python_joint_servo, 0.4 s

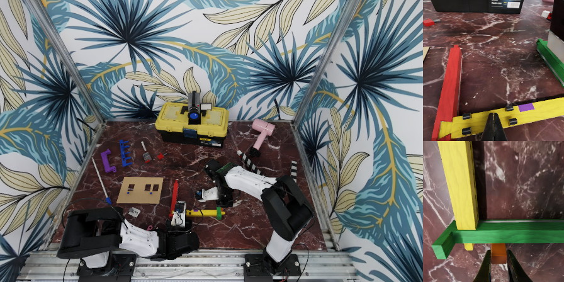R joints 38 98 61 -52 0 -53, 228 -127 44, -2 0 -100, 100 1 -2, 15. L joints -81 101 30 13 -58 -56, 183 35 34, 87 -16 -47, -16 -99 3, 0. Camera -109 -63 898, 62 -1 -79, 0 -100 2
right.servo_j([0.660, 1.719, 1.061, -0.913, 0.007, -0.925])
right.gripper.move(0.015)
left.servo_j([-1.419, 1.761, 0.522, 0.229, -1.007, -0.970])
left.gripper.move(0.000)

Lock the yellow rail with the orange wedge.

right.servo_j([0.673, 1.685, 1.026, -0.901, 0.012, -0.900])
right.gripper.move(0.000)
left.servo_j([-1.418, 1.762, 0.520, 0.204, -0.992, -0.969])
